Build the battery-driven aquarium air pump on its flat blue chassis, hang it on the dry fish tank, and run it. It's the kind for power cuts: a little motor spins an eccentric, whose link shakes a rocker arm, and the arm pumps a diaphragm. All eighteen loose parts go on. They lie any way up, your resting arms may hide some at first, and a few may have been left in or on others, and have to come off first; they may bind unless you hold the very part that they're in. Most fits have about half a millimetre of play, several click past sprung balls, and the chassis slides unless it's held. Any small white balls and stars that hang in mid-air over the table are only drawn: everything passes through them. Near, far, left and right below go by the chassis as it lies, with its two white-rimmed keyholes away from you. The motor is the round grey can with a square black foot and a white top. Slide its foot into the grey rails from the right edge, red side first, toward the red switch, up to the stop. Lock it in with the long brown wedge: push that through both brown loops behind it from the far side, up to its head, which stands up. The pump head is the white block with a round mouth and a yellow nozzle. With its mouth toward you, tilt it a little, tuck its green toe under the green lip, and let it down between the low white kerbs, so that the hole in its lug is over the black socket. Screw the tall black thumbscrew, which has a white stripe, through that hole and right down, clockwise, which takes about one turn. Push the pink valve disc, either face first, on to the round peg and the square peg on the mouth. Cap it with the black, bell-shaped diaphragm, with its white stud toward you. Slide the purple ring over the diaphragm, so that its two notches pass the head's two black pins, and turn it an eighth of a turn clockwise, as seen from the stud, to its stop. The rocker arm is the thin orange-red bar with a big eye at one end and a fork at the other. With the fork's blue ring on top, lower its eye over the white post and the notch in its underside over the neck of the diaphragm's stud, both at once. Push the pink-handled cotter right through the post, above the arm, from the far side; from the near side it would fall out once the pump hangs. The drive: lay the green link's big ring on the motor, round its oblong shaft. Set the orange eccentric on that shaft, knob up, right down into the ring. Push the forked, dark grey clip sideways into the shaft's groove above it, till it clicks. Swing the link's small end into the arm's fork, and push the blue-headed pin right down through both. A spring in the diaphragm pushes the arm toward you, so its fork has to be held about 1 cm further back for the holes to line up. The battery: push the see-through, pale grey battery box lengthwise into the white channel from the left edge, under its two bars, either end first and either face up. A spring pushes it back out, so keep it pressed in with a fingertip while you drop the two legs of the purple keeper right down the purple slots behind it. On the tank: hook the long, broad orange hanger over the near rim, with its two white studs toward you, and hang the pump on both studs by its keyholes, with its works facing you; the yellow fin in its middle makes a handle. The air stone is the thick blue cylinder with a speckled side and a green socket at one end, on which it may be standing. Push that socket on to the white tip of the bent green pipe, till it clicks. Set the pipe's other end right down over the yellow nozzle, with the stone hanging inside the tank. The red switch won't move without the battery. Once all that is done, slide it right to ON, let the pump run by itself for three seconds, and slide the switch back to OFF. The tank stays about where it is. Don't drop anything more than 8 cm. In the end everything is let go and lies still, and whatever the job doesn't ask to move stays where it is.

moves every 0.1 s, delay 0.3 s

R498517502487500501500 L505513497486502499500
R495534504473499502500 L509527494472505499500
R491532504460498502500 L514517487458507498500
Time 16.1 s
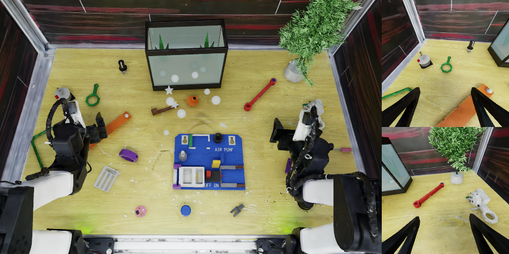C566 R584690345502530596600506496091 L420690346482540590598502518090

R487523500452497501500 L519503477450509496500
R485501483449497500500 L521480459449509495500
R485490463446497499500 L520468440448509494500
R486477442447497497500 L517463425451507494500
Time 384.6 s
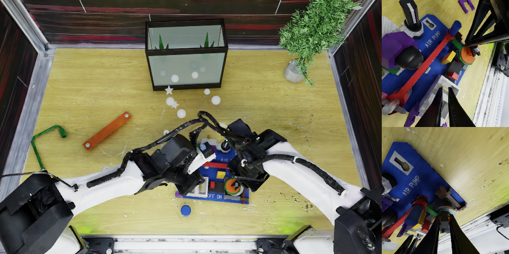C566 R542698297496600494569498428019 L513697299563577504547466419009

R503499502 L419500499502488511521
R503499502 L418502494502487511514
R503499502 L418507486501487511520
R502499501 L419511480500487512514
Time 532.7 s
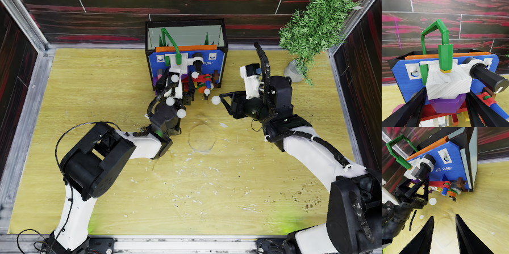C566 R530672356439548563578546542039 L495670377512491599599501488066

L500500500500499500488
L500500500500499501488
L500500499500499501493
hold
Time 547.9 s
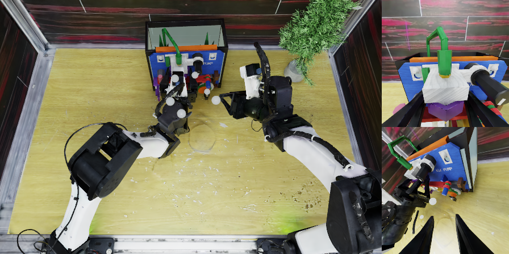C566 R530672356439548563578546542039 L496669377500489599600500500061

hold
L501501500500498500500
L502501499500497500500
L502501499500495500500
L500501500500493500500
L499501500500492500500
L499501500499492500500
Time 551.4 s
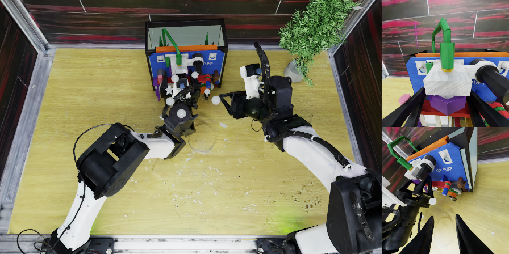C566 R530672356439548563578546542039 L495671377488489599599502512070

L500494500502501498500
L500495500
L501496492
L502496484502499498500
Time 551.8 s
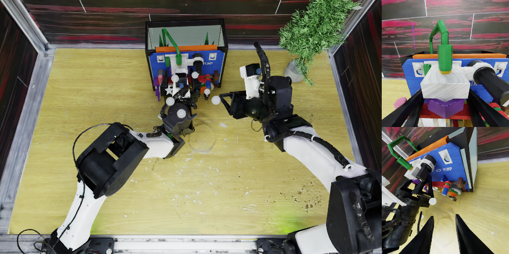C566 R530672356439548563578546542039 L495671377491488599600501509070

L503497477
L504493475502499498500
L505490474
L503488475502498499500
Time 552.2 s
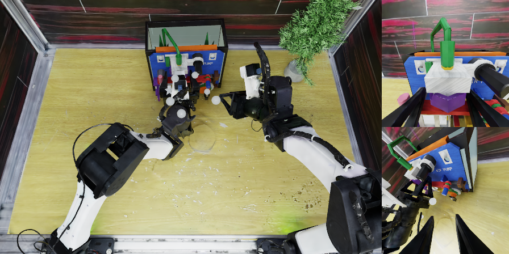C566 R530672356439548563578546542039 L495672376492488599600501508070

L497490475501498503500
L492493475499498507500
L488498477496501521489
L487501480495504532489
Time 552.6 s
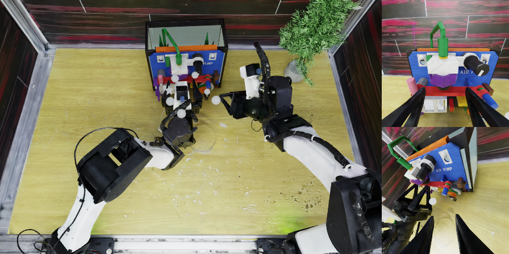C566 R530672356439548563578546542039 L497673369494488599600500506070

L490505484494506541485
L495510488494509546490
L498516494495510549486
L500520496495510550491
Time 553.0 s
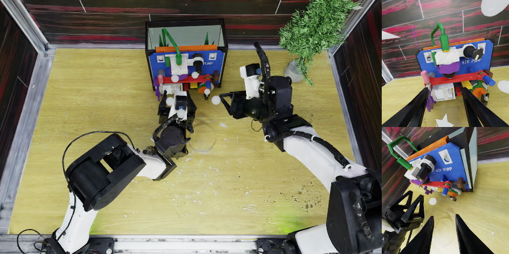C566 R530672356439548563578546542039 L493675360499492600598520503058

L504522498497512550487
L506521499498513550491
L507521502500514550489
L509521504502514549493
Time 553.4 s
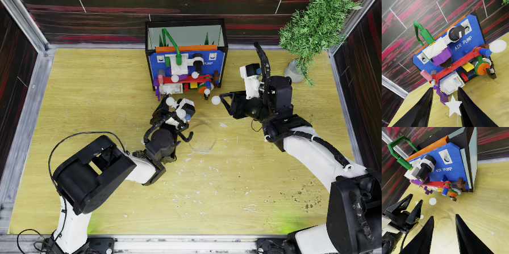C566 R530672356439548563578546542039 L491680358511500599580560492040

L512523508503515548500
L514527512504515547500
L516529520505513541500
L517530526505510535500
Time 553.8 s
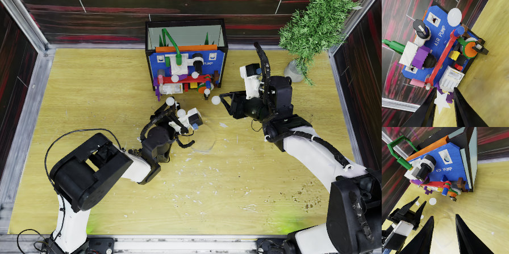C566 R530672356439548563578546542039 L492685358521507598548586484028

L516524526505507524500
L514517524504504516500
L510511516502502509500
L505508509501501506500
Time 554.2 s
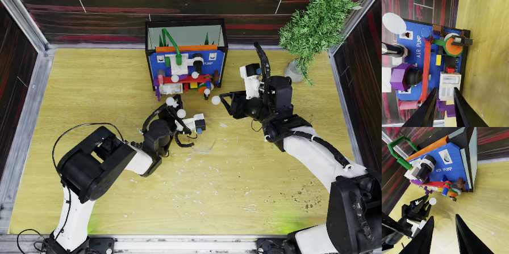C566 R530672356439548563578546542039 L496691364531511595508599486028

L502508504500500504500
L501510503499499504500
L500510503499499503500
L500510503499499503500
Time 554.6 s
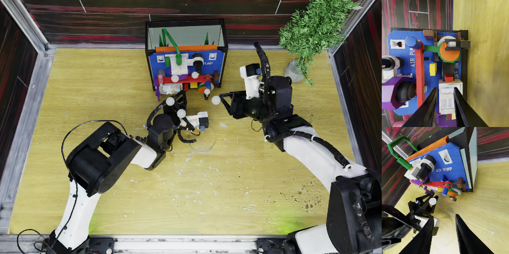C566 R530672356439548563578546542039 L499693369533510594500599489028

L500508502
L499505502
hold
hold
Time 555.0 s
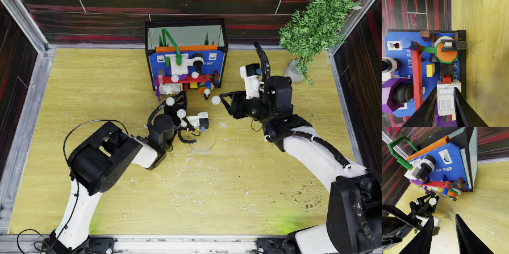C566 R530672356439548563578546542039 L499694369533511594498599489028

hold
hold
L501500505
L502501510501499500500
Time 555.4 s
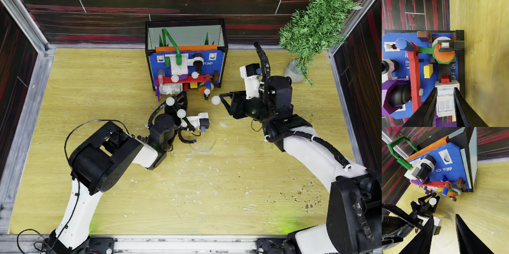C566 R530672356439548563578546542039 L500695369533512594497599489028

L503501515
L503502516502499500500
L502502514
L503502513502499500500
L502501508
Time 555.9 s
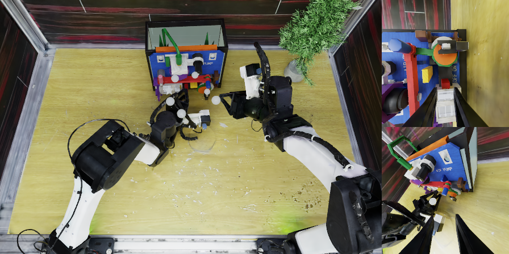C566 R530672356439548563578546542039 L500695372532511594497599490028

L502501504
hold
L500499500500500500485
L500499500500500500485
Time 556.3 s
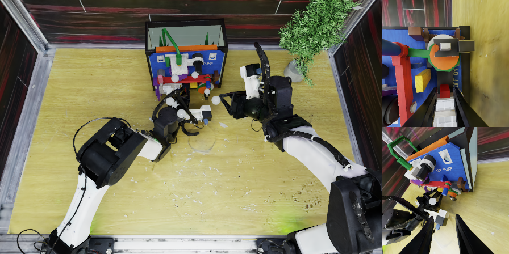C566 R530672356439548563578546542039 L501696377531509595497600492028

L500499500500500500492
hold
hold
hold
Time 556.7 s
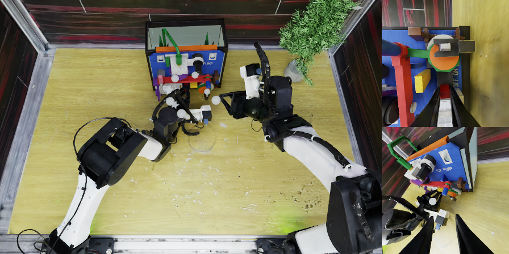C566 R530672356439548563578546542039 L501696377531509595497600492017

L503500499500500500507
L506500499
L509500499
L508500499
L509500500
L509500500
L509500501
L507500500
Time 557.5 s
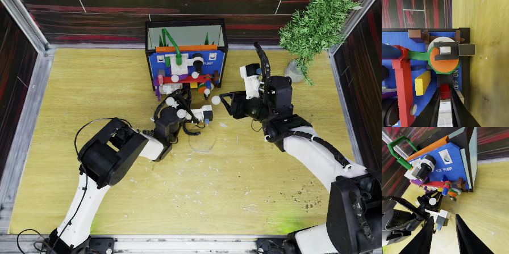C566 R530672356439548563578546542039 L502696377531509595497600492017

L505500500
L503500500
L503500500
L503500500
